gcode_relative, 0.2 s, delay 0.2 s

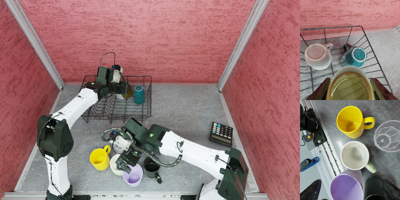R 143 39 183, -3 51 -86, 87 -41 -27, 98. L 534 77 207, 65 -42 -63, -32 -91 28, 63. Camera -107 -58 879, 63 -1 -78, 0 -100 1

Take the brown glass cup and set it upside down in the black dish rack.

T1 G91 G1 X-8.8 Y-4.5 Z-2.2 A-3.4 B-1.9 C1.8 S99.2
T2 G91 G1 X3.6 Y0.2 Z-10.1 A3.1 B0.5 C-0.7 S21.9
